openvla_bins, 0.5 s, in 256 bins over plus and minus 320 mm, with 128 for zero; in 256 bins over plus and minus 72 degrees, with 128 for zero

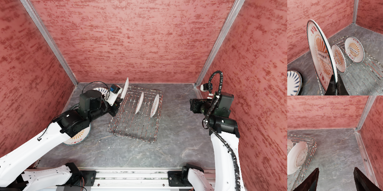R 290 29 631, 1 -32 95, 100 1 0, 59. L -121 22 608, 52 -30 80, 76 58 -28, 5. Camera 799, 1 -63 -77

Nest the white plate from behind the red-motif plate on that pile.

128 128 128 128 128 128 164 76 155 131 113 73 144 0
